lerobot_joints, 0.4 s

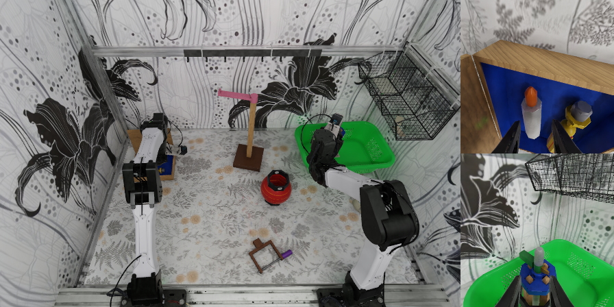R joints 12 105 65 33 48 5, 514 -317 245, 82 -57 -7, -57 -82 0, 32. L joints 3 148 136 -69 -12 83, 534 378 47, 17 25 -95, -96 -17 -21, 32. Camera -143 68 919, 63 0 -78, -1 -100 0
{"right_j1.pos": 12.2, "right_j2.pos": 104.8, "right_j3.pos": 64.7, "right_j4.pos": 33.4, "right_j5.pos": 47.5, "right_j6.pos": 5.0, "right_grip.pos": 35, "left_j1.pos": 3.4, "left_j2.pos": 148.0, "left_j3.pos": 136.4, "left_j4.pos": -68.9, "left_j5.pos": -12.3, "left_j6.pos": 82.8, "left_grip.pos": 35}

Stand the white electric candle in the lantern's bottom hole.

{"right_j1.pos": 12.2, "right_j2.pos": 104.8, "right_j3.pos": 64.7, "right_j4.pos": 33.4, "right_j5.pos": 47.5, "right_j6.pos": 5.0, "right_grip.pos": 35, "left_j1.pos": 4.2, "left_j2.pos": 148.6, "left_j3.pos": 134.7, "left_j4.pos": -64.7, "left_j5.pos": -12.1, "left_j6.pos": 83.2, "left_grip.pos": 35}
